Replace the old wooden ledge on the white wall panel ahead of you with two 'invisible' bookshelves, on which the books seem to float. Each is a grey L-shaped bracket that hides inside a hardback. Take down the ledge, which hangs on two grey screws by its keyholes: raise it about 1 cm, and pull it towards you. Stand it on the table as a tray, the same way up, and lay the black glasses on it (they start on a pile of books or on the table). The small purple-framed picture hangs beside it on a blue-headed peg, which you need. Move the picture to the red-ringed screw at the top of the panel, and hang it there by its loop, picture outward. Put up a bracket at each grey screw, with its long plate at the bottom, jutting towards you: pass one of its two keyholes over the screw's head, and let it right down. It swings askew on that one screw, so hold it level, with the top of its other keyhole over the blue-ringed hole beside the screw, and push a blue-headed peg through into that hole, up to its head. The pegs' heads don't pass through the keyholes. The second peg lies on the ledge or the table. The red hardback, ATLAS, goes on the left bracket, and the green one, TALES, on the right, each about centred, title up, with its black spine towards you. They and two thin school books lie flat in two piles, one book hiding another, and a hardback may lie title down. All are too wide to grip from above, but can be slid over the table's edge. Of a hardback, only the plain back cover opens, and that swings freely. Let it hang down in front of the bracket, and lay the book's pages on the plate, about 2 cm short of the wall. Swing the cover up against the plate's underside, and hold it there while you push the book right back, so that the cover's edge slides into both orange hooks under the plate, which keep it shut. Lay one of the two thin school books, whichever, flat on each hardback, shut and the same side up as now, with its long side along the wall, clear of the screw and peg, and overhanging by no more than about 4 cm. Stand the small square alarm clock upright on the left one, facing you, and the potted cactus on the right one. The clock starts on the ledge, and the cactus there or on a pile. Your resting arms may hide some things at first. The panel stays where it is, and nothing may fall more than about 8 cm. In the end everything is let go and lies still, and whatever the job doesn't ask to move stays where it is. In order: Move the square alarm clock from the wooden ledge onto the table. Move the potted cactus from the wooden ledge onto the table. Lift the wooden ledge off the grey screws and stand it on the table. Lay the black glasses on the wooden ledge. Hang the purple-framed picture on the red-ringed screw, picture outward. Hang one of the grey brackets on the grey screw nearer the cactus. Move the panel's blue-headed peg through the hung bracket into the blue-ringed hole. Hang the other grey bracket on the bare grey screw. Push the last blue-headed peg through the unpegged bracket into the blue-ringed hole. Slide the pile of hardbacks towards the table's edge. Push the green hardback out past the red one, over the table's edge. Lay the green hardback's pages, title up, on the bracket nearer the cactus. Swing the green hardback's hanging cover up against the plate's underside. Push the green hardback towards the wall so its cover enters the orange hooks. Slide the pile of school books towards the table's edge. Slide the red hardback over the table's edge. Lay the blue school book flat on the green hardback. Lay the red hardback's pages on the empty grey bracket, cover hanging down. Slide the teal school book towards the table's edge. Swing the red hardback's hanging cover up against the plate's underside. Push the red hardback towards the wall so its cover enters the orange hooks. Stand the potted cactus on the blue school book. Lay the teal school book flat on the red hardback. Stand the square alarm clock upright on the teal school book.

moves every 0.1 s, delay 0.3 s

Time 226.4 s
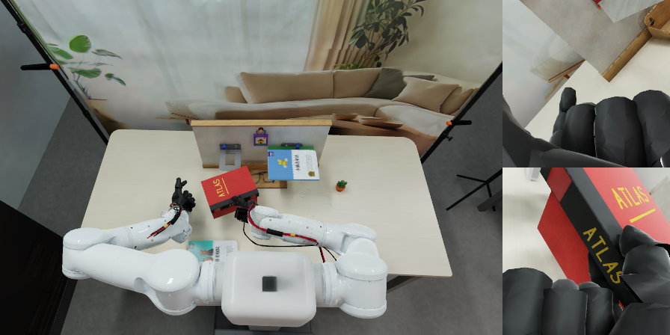C559 R480776376436504577497400503027e584749325 L429776397507467594506595532062e386705304

R499502507 Le499503495
R500501506501501500490
R499499503
R499499501
hold
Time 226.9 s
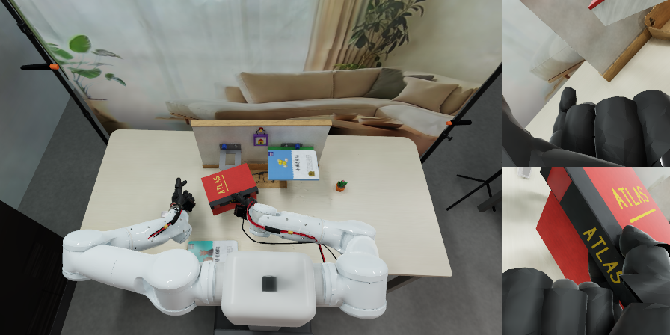C559 R479777380437503578497400501027e583748327 L429776397507468594506595532062e385706303

hold
hold
hold
hold
hold
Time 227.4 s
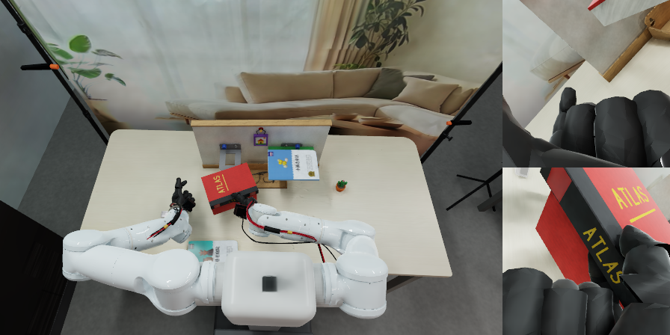C559 R479777380438502578497400501027e583748327 L429776397507467594506594532063e385706303

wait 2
R500500510499501500490
R501501519
R499500526500505500490
R496501527500509500490
R493500525500509501490
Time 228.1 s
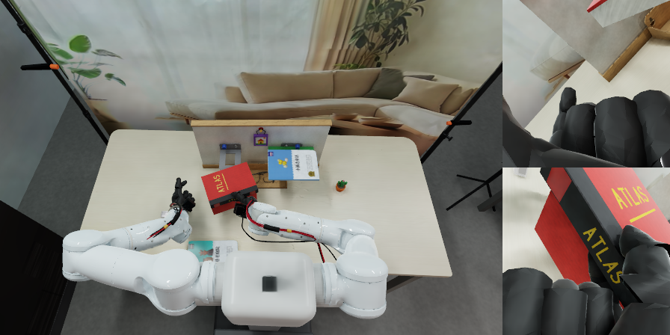C559 R479777383438503578498400502026e581748328 L429776397507467594506595532063e385706303

R494500523500509500490
R495501521500509500490
R494500518500508500490
R495501518499508500490
R494500518500508500490e482493509
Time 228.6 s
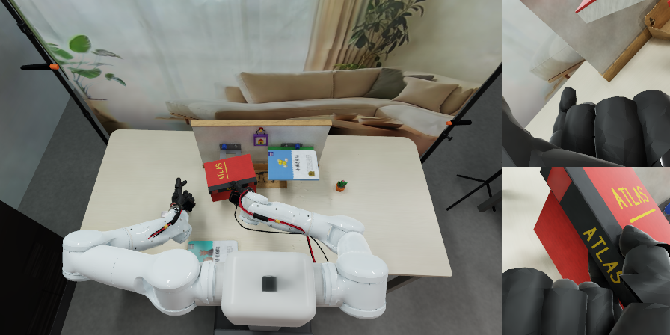C559 R476778395451502587498400502026e573747331 L429776397507468594506595532063e385706303

R496501516500507500490e484493508
R496503512500505500490
R497505506499503500490
R499504503
R498502499500501500514
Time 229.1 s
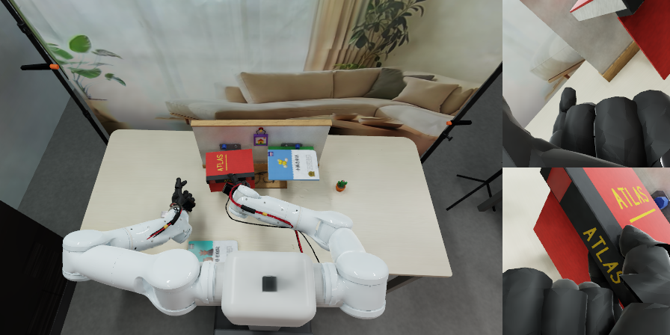C559 R474779403462502593499400502026e564745334 L429776397507468594506595532063e385706303

R497502496
R495502493500500500507
R496503493e500496504
R496502492499499500514e500495505
R496500494500499499514
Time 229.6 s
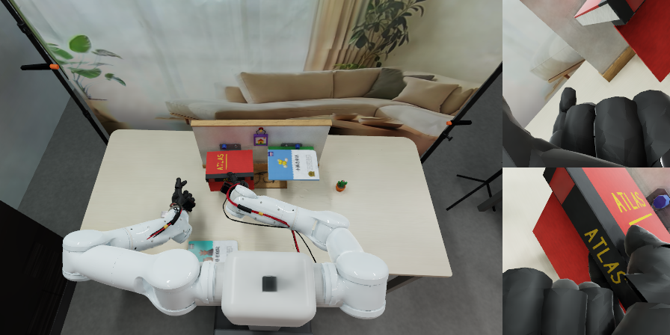C559 R473779403464502593499400501034e562745334 L429776397507468594506595532063e385706303

R499501496500500500507
R499501498
R500502499
R500502499
R501502499
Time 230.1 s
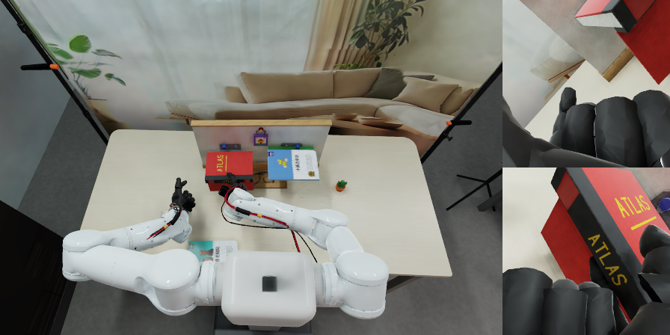C559 R471779401463502593499400501047e562744334 L429776397507468594506595532063e385706303

R501502499
R501502499
R500502499
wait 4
R504503490
R507505480
R514504474498502502500
R519501472497504505500
R519502483497506507500 L511508493500503503500
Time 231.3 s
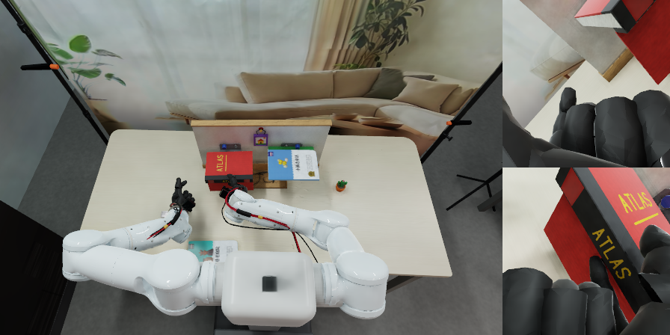C559 R473781397464502593499400502047e564746333 L429776397507468594506595532063e386706303

R517503493496507509500 L522516487500505507500
R517502500496508509500 L526522482499505508500
R518502501496509509500 L526522482500505508500
R517502500496509510500 L526522483500505508500e508520508
R517502500496509509500e515501495 L526522483499505508500e509522506
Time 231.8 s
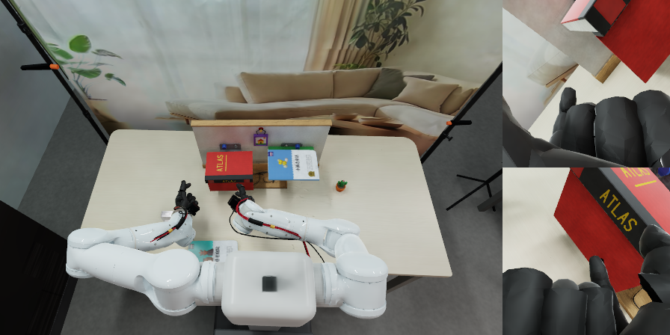C559 R482783390474505596511401508047e573750328 L436780393515468593500594533063e387709306

R518503501496509509500e515499496 L526520486500504507500
R517501503497508509500 L529518489501503507500
R518502502497508509500 L529519488501503507500
R519503502496509509500 L531513495504501505500e518531506
R520503503496510510500 L532509503507498503500e522537502
